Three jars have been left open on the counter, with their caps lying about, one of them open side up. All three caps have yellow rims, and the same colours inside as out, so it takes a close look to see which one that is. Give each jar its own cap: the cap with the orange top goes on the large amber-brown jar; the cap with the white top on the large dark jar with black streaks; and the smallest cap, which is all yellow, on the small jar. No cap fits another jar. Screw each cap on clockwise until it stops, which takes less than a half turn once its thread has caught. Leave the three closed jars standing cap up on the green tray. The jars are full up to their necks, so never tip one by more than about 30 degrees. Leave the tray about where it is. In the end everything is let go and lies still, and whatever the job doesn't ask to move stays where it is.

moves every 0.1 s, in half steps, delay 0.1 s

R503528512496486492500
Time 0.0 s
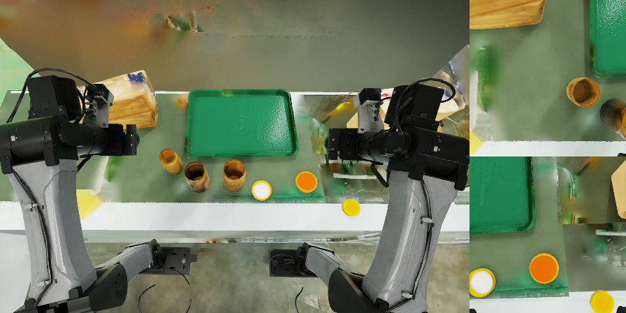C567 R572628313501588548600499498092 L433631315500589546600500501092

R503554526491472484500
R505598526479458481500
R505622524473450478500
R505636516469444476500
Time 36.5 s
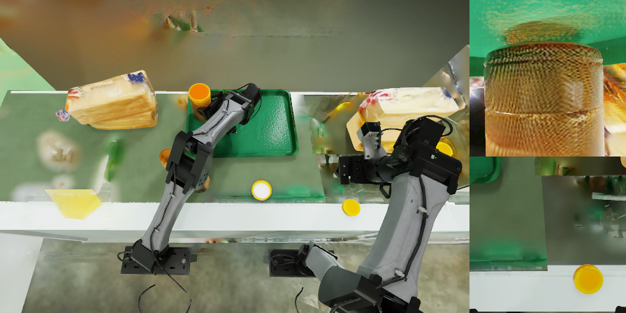C567 R585651303500595531600500500090 L475682377426543551442495419060

R500498506504504500500 L512526507499502490490
R500498506 L512522507499502490490
R500500506 L514522507501502490490
R500500506 L514522507501502490490
R500500506 L512522507501502490490
R500500506 L512522507501502490490
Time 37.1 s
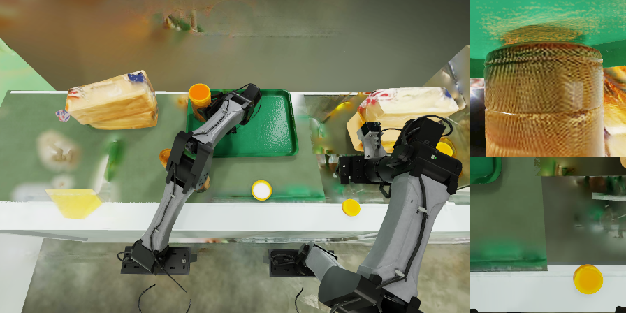C567 R585651303500595531600500500090 L475683377426543551442495419060

R500500506 L512522507499502490490
R500500506 L512520507499502490490
L514520507501502490490
L512520507501502490490
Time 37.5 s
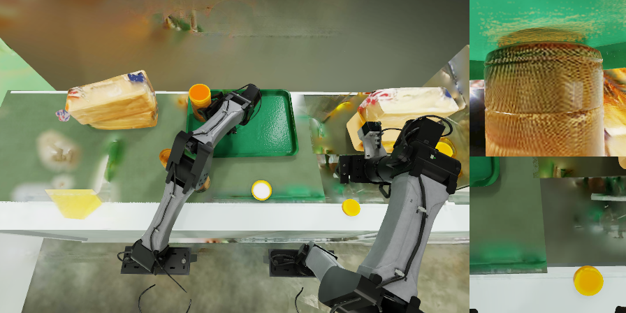C567 R586651303500595532600500499090 L475683377426543551441495419060

L512518507501502490490
L512520507501502490490
L512518507501502490490
L512518507501502490490
L512518505501502490490
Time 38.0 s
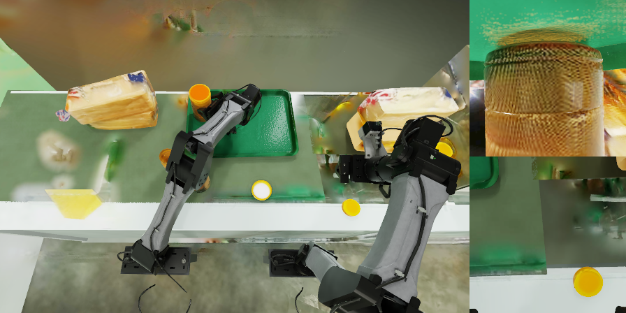C567 R586651304501595533600500498090 L475684377426543551441495419060

L512518505501502490490
L512518505501502490490
L514514507501502490490
L514512507501502490490
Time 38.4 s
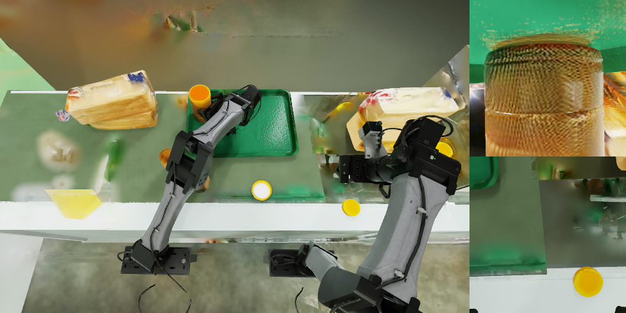C567 R586651304501594533600500498090 L475684377426543551441495419060

L514512507501502490490
L506506506502500494533
L500500502500500500533
L500500502500500500527
L506512500496502492500
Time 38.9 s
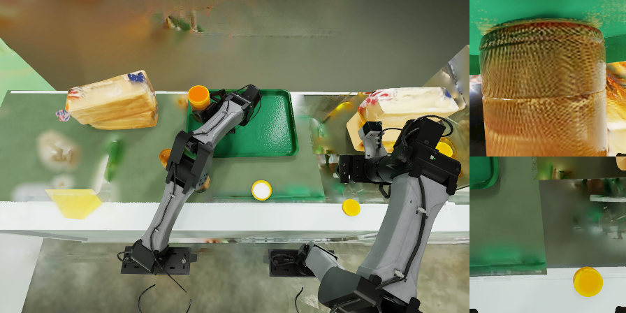C567 R586651304501594533600500498090 L474682377424539552442494419091

L515486485493504488500
L524456469491508486500
L536446456489510487500
L545446447487512487500
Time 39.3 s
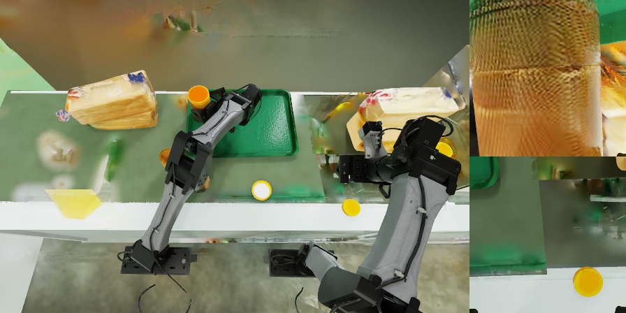C567 R586651304501594533600500498090 L474677376423536553442494419091

L555464443487512481500
L557484441485512477500
L564500426482508459500
L573508410479506441500
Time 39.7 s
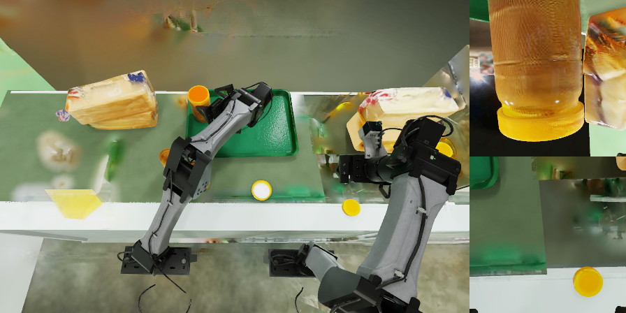C567 R586651304501594533600500498090 L482665370427537558436495423091

L582528383472500423500
L590548361463494414500
L594570346457486410500
L597588340451480411500
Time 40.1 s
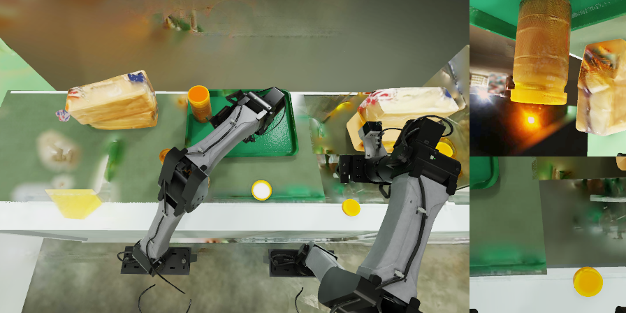C567 R586651304501594533600500498090 L490660358439552559434507425091

L599598334445474413500
L603598332443470415500
L617590337443466411500
L631584344445466409500
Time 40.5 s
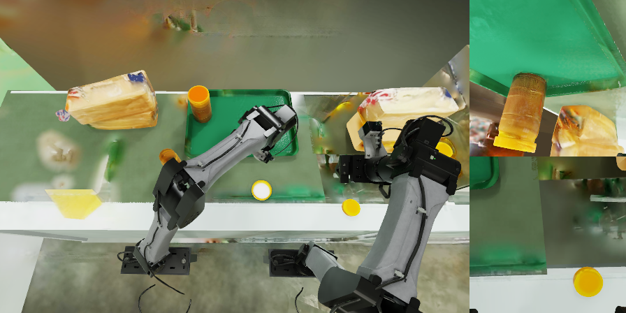C567 R586651304501594533600500498090 L502668339457577547442517420091

L634580348443464413500
L634580348441462417500
L620580357442466431500
L607576366445468441500
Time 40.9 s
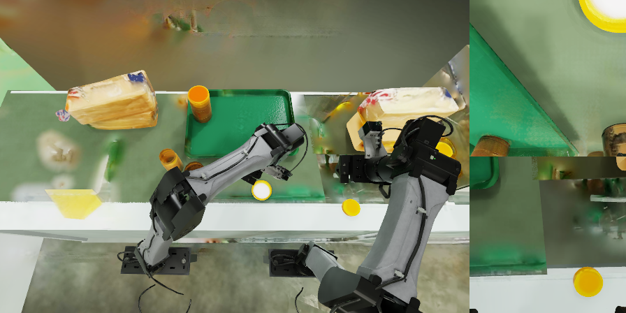C567 R586651304501594533600500498090 L516680317480595525460516410091

L586558393453476453500
L569540416460480460500
L557534443466486468500
L548540459469490476500
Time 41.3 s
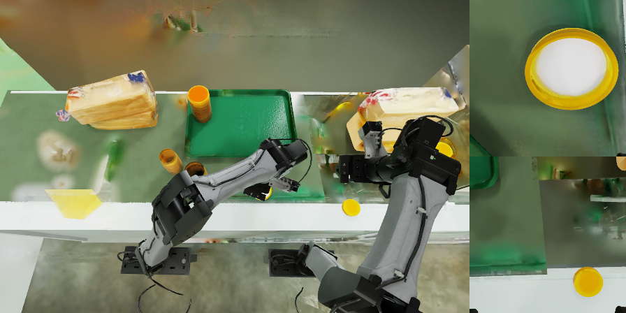C567 R586651304501594533600500498090 L523688307489599513470509405091

L542536462469494480500
L538534460469494482500
L536534460471494482500
L536534460471494484500
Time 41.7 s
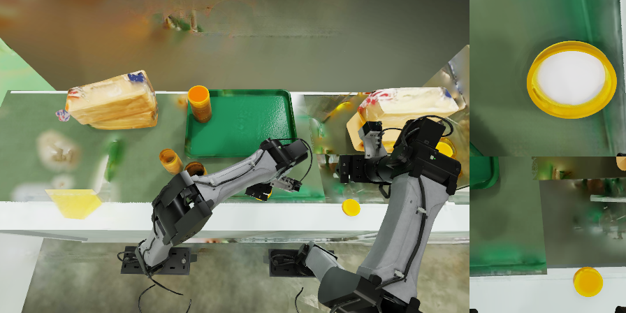C567 R586651304501594533600500498090 L524688307491599512471509405091

L536534460471494484500
L536534460471496484500
L536534460471496484500
L534534460471496484500
L534534460471494484500
L534534460471494484500
L534534460471496484500
L536534460471496484500
L534534460471496484500
L534534460471496484500
L534534460471496484500
L534534460471496484500
L536534460471496484500
L532532462471496486500
L526526464475496487500
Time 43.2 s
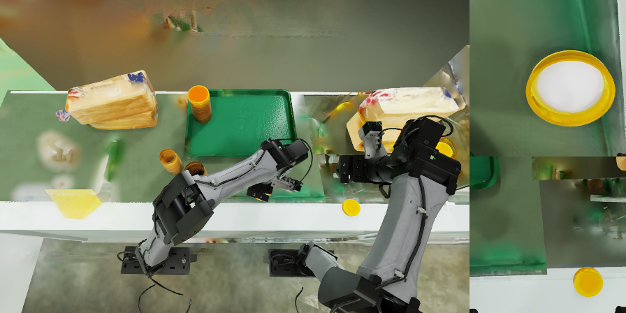C567 R586651304501594533600500498090 L526689306493599510472508404091

L524518467477496487500
L524514467479496487500
L522514467477498487500
L522514467477498487500
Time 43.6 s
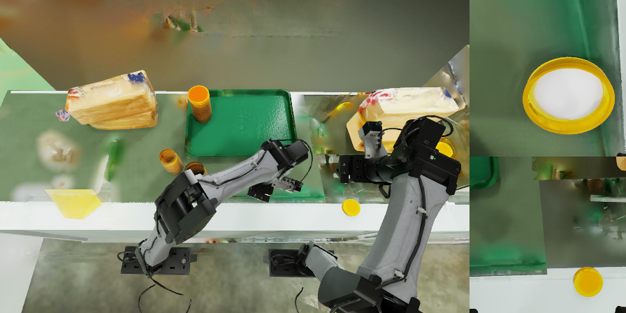C567 R586651304501594533600500498090 L526691306493599509473507404091

L520514469477498487500
L520514467479498487500
L522514467479498487500
L528532460475498485500
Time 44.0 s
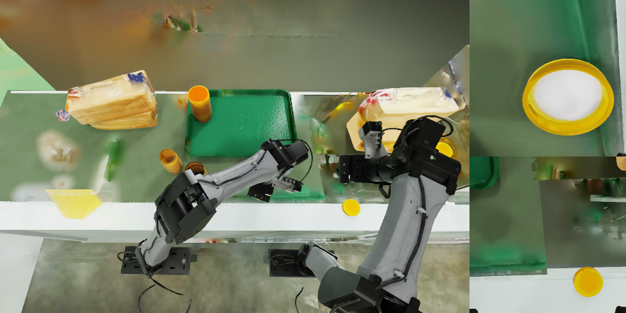C567 R586651304501594533600500498090 L526691306494599509473507404091

L534548456469496484500
L532548456469496484500
L528552458471496486500
L524550463475498487500
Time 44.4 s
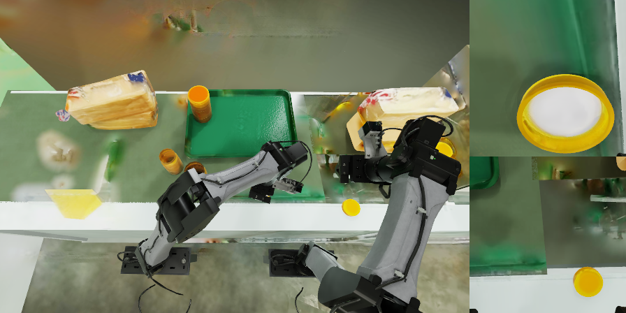C567 R586651304501594533600500498090 L527694305495600506474504404091

L522540465477498487500
L522538467477498487500
L520538465477498487500
L520532465477498489500
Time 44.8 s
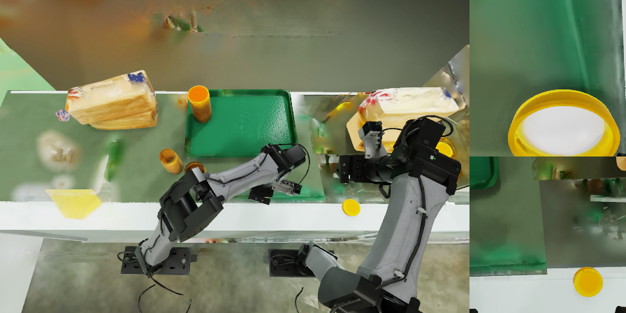C567 R586651304501594533600500498090 L528698305496600505474504403091

L518532465477498489500
L516530465477498489500
L514522469479498491500
L513516473483498491500
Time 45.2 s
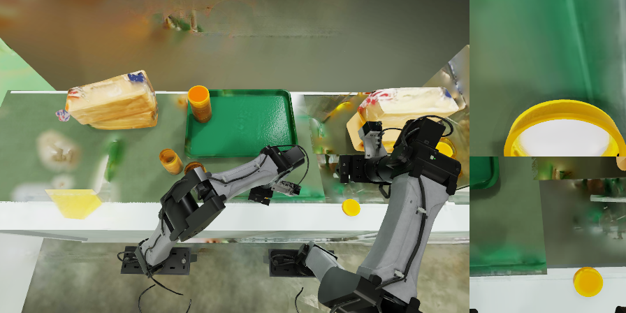C567 R586651304501594533600500498090 L528701305496600505474504403091

L513510479486500493500
L511508483488500493500
L511508481486500493500
L513508479486500493500
L515508477486500493500
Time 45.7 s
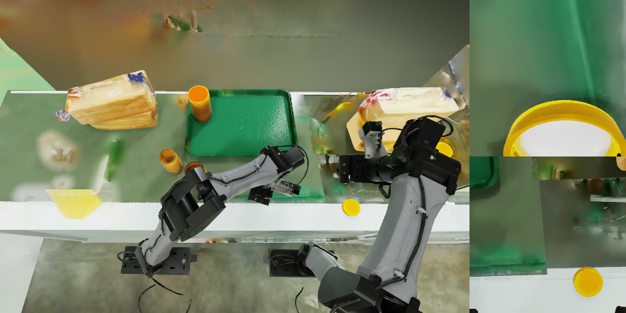C567 R586651304501594533600500498090 L528701305496600506474504404091

L515508477486500493500
L515508477486500493500
L515508477483500491500
L515508477483500491500
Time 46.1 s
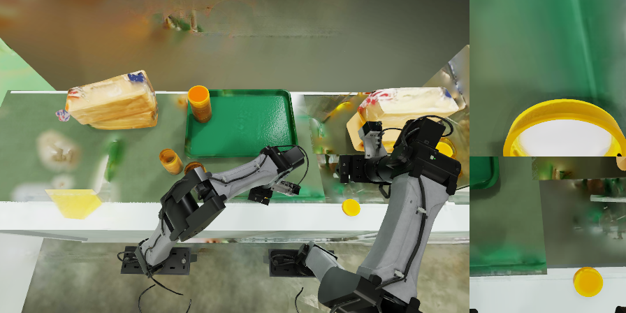C567 R586651304501594533600500498090 L527701305495600506474505404091

L515508477483500491500
L515510475483500491500
L515510475483500491500
L515508475483500491500
L515508475483500491500
L517508475483500491500
L515510475483500491500
L515508475483500491500
L515508475483500491500
L515510475483500491500
L515508475483500491500
L517508475483500491500
L517508475483500491500
L515510475483500491500
L515510475483500491500
L515508475483500491500
L515510475483500491500
L515510475483500491500
L520514463483500491500
L525518452483500491500
L523518455483500491500
L522516459483500491500
L518512467483498491460
L514512471483498491460
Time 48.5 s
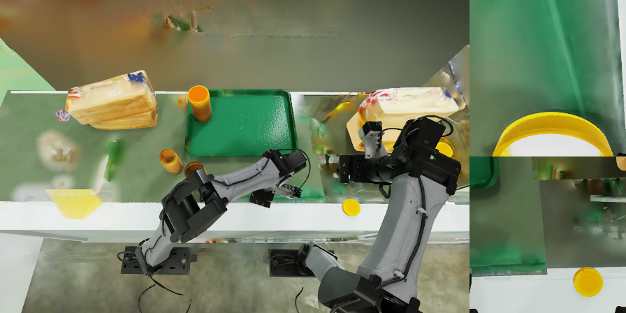C567 R586651304501594533600500498090 L529702303496600506473505404082

L512512471484498493460
L512512471484498493460
L514512471484498493460
L512512471484498493460
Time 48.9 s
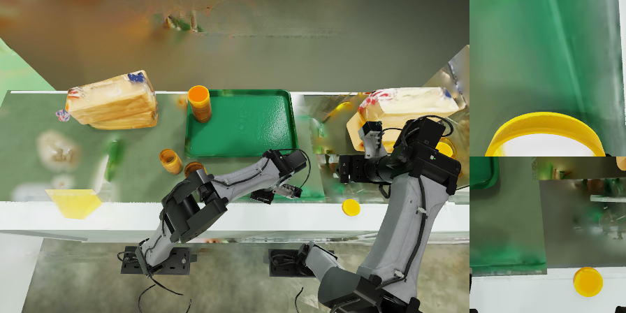C567 R586651304501594533600500498090 L529702303496600506473505404068

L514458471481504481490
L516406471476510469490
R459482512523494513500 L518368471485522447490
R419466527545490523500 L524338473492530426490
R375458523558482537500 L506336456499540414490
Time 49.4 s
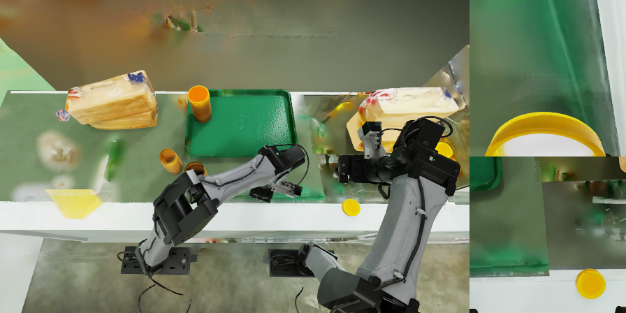C567 R583651304498593536600502499090 L528693303504600506471507405060

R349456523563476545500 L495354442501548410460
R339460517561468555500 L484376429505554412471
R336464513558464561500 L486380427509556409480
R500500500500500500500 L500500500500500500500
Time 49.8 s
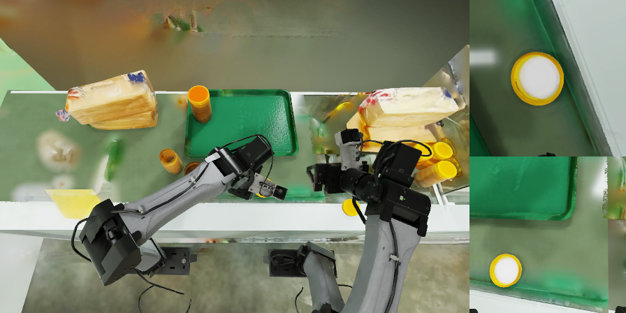C567 R561648303474577558597520516090 L518673298537592509462524411001

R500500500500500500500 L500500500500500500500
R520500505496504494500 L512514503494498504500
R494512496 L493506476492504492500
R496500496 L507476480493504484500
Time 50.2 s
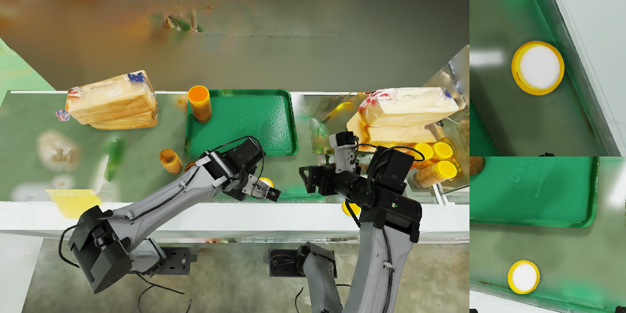C567 R558648304470574560595524517090 L516675299534593513461526412000

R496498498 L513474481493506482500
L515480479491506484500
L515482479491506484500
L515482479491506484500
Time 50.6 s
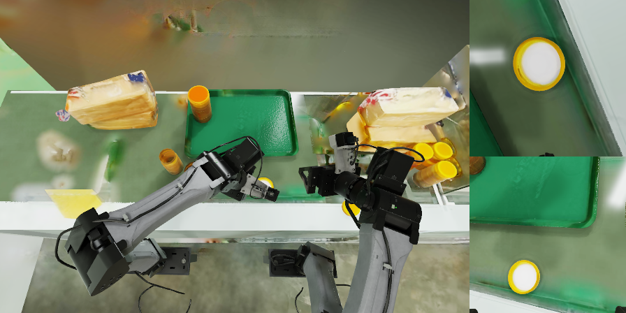C567 R558648303470574560595524517090 L515674299534593514462528412000

R514502497500506496500 L519508473482514503500
R532502496500514492500 L522532467473522524500
R554502499502524492500 L547562479468530538515
R570502502502532492500 L569580486465534546515
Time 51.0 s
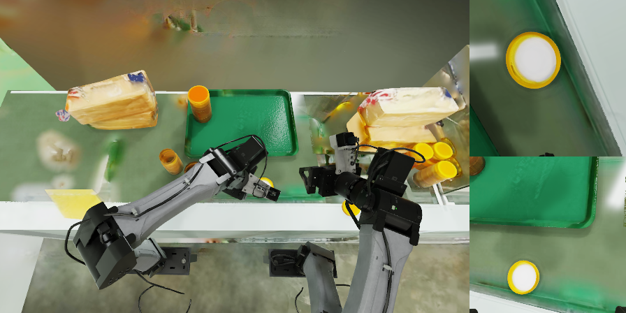C567 R559647303472574561596524516090 L516677300526596510457521412001

R562504503500528494500 L576582490466532542540
R548502505500520494500 L573576488470530536540
R526500505500510498500 L549548479475522521540
R514500505500506500500 L530524472479516511540
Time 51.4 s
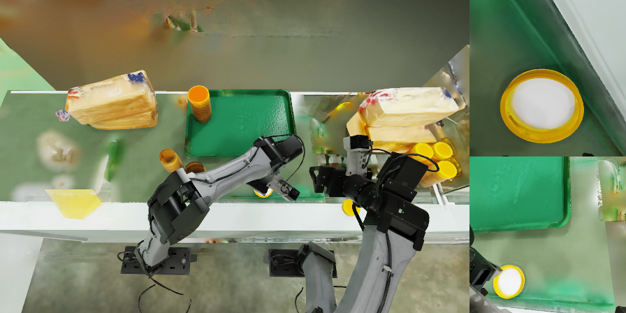C567 R566648303479574564597523505090 L529691305504600500443502418054

R510500505 L513500473482508501532
R510500505 L513488483486502493515
R510500505 L511492481483500491500
R510500505 L511496477484500493500
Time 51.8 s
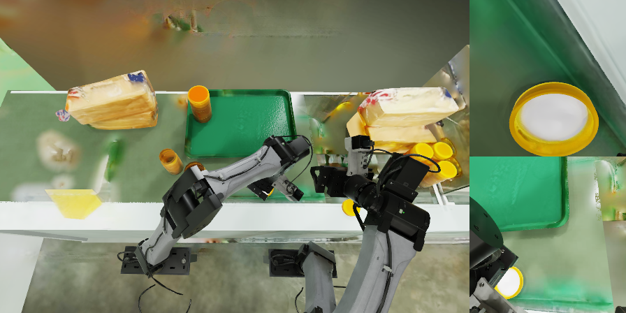C567 R566648303480574564597523504090 L531693306500600500441500420091

R510500505 L513494475483502491500
R510500505 L513496475483502491500
R508500506 L513494475483502491500
R506500506 L513494475483502491500
R504498504 L513496475483502491500
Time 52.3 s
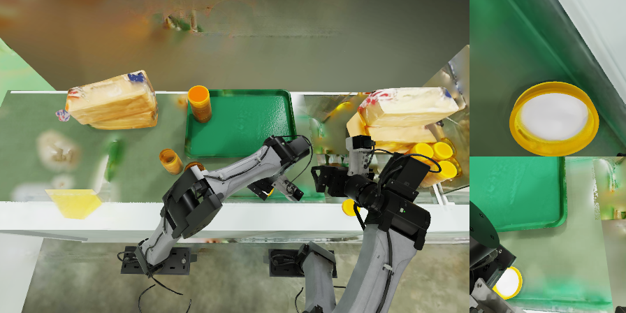C567 R567648303480574564597523503090 L531693306500600500441500420091

R504498504 L513496475483502491500
R504496504 L513494475483502491500
R504496504 L513494475483502491500
R504496504 L513494475483502491500
R504496504 L513496475483502491500
R504496504 L513494475483502491500
R504498504 L513494475483502491500
R502496504 L513496475483502491500
R502496502 L513496475483502491500
L513496475483502491500
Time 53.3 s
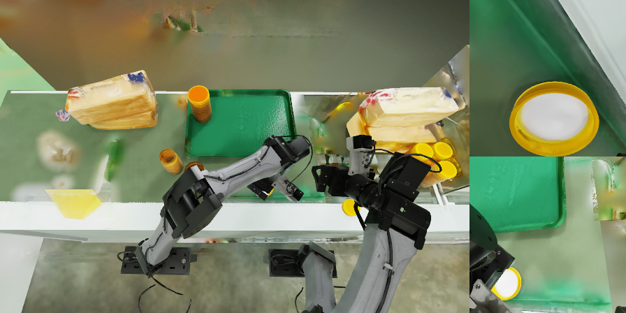C567 R567648303480574564597523503090 L531693306500600500441500420091

L513494475483502491500
L513496475483502491500
L511496475484502493500
L511496477484500493500
L511496477484500493500
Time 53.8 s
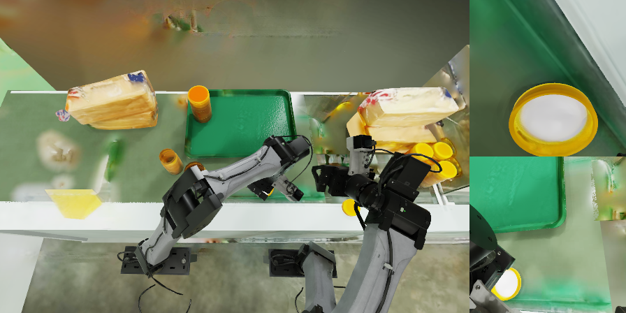C567 R568648303480574564597523503090 L531693305500600500440500420091

L511496477486500493500
L511498477486500493500
L511498477486500493500
L515514479486502493500
L519532479485502491500
L519532479485502491500
L517544479486502493500
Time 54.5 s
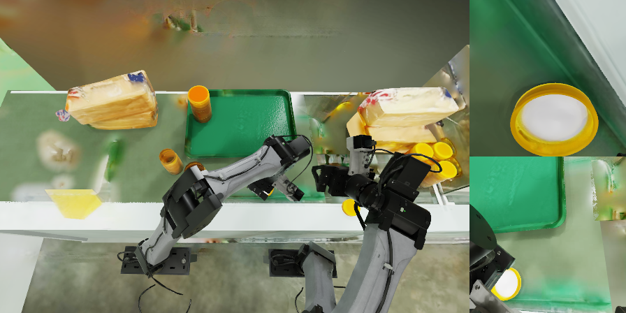C567 R568648303480574564597523503090 L532693306500600500440500420091

L513550477484502493500
L513548477484502493500
L511546477484502493500
L513540479486502493500
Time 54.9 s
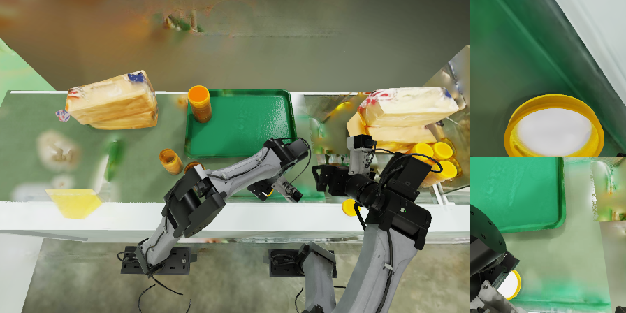C567 R568648303481574564597523503090 L531697305500600499440499420091

L513538477486502493500
L511538477486502493500
L509536475484502495500
L509526479486500493500
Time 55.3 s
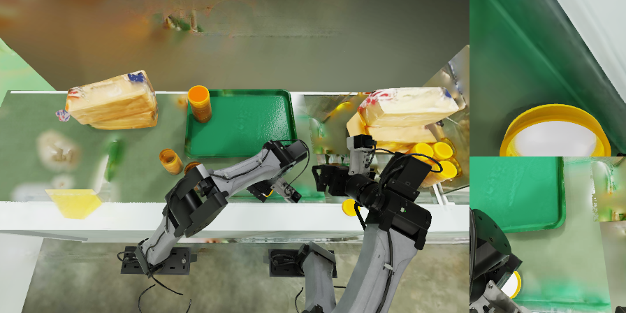C567 R568648303481574564597523503090 L531700305500600499440499420091

L509516481486500493500
L509514481486500493500
L509512481486500493500
L509512481486500493500
L509512481486500493500
L509512481486500493500
L509512481486500493500
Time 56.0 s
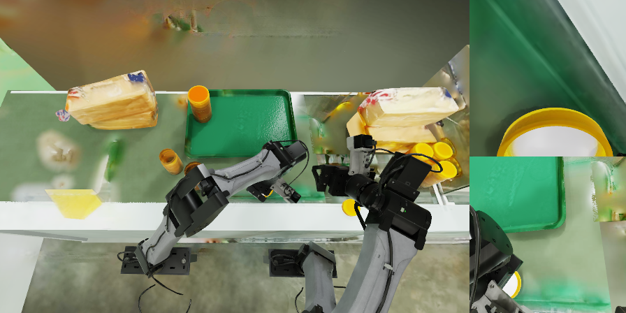C567 R568648303481574564597523503090 L531700305500600499440499420091

L507512482488500493500
L507512484490500495500
L505510488492500496500
L506506492
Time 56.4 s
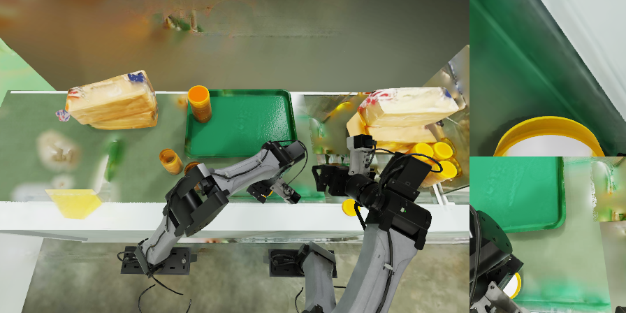C567 R568648303481574564597523503090 L532701304502600495440497420091

L504506494
L504506494
L504506496
L504506496
L504506496
L504506496
L504506496
L504504496
L502504496
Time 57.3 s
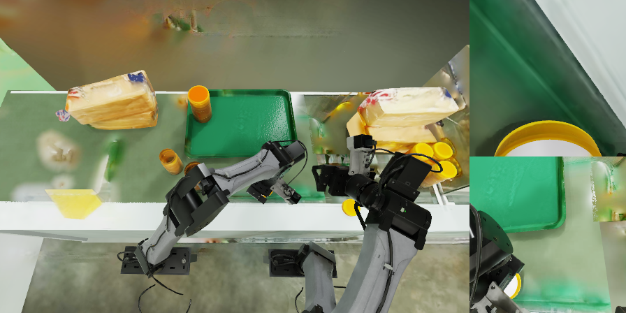C567 R568648303481574564597523503090 L532701303503600494440497420091

L502502498
L500502498
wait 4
L496502502506500504500
L492502508512500507500
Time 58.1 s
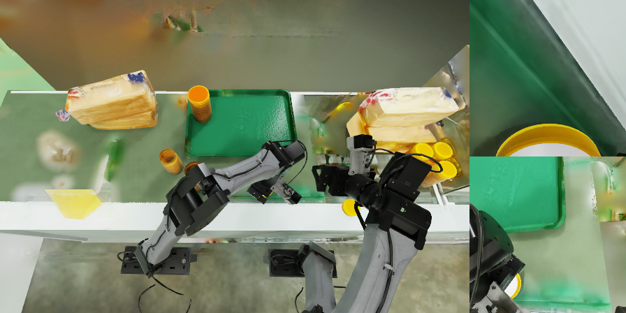C567 R568648303481574564597523503090 L532702303503600493440496420091

L493502510515500509500
L491500515515500509500
L489500517515500509500
L491500513510500507500
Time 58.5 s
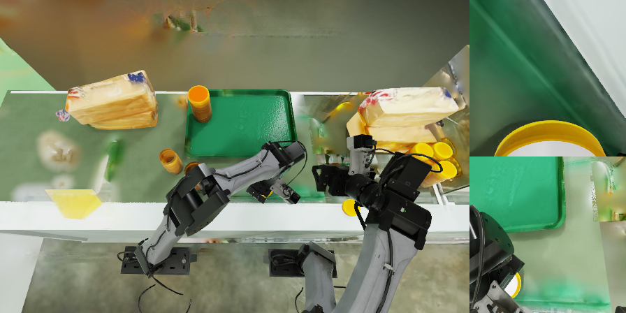C567 R568648303481574564597523503090 L532702304502600495440497420091

L491500513506500506500
L492500508506500504500
L494498506506500504500
L494498506506500504500
L494498506506500504500
L496498506506500504500
L494498506504500504500
L494498506506500504500
L494498506506500504500
L494498506506500504500
L494498506506500504500
L494498506506500504500
L496498506504500504500
L496498504
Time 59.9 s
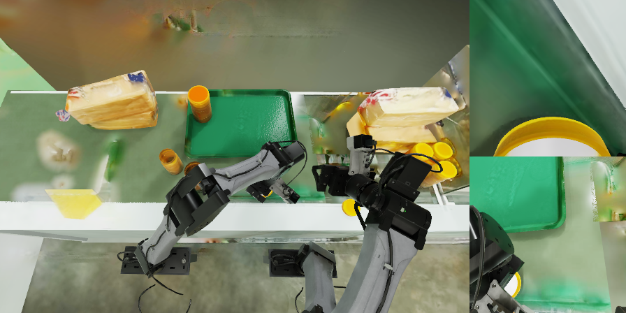C567 R568648303481574564597523503090 L531702305500600497440498420091

L498498502
hold
hold
hold
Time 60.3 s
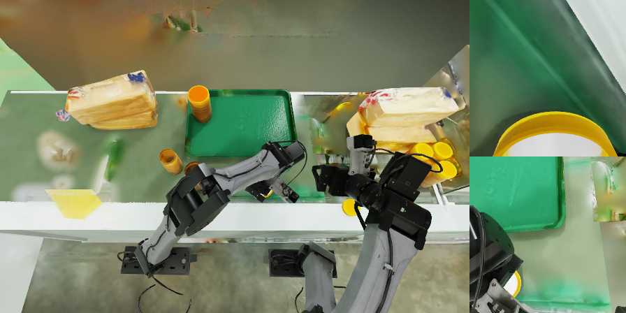C567 R568648303481574564597523503090 L530702306499600499440499420091

L500498498500500500460
L500498500500500500460
L500498500500500500460
L500498500500500500460
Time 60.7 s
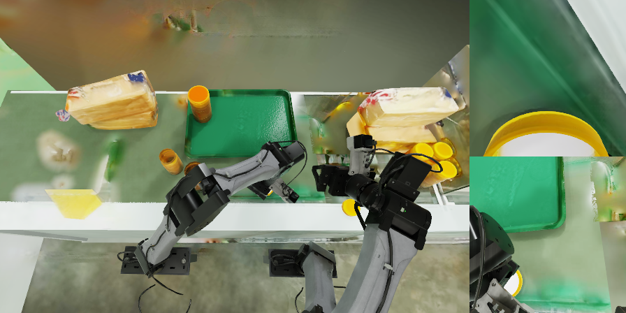C567 R568648303481574564597523503090 L530702306499600499440499420069

L500498500500500500460
L500498500500500500460
L507460490500502492490
L515420479499506482490
L519372483503514454490
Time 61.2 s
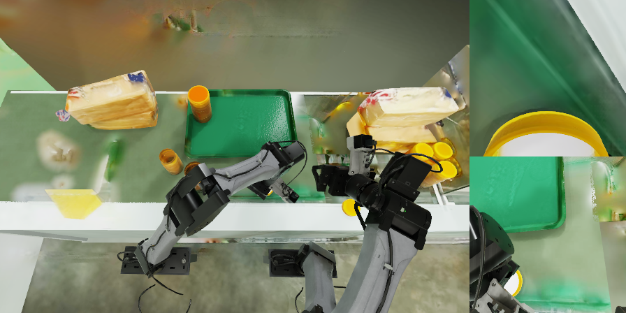C567 R568648303481574564597523503090 L530702306499600499440499420069

L525328485506520426490
R461478510521490513500 L502310470509526407490
R421456518542480526500 L486316465510528399490
R374452509552462539500 L465338448512530401490
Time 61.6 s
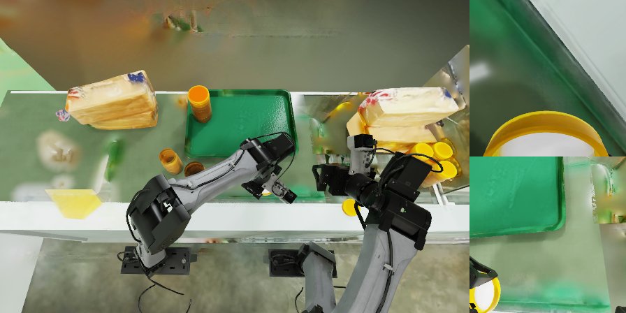C567 R567647304480571567597524504090 L527682302526597501437518424069

R341458495553448549500 L464350438516532401490
R335464481549438555500 L464352434522532399490
R338466473545432558500 L464346430528532396490
R350462460541428556500 L462346424532534396490
